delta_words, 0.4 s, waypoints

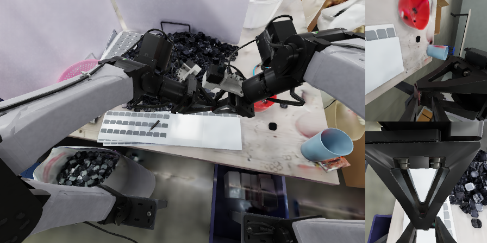R 63 384 232, -69 72 7, 11 2 99, 25. L 41 375 231, 87 49 -10, 49 -87 -5, 21. Camera 553, -7 90 44, 100 8 0

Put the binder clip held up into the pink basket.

R right 0 tipaway 0 close 5 L right 1 down 10 away 4 tipleft 1 close 1
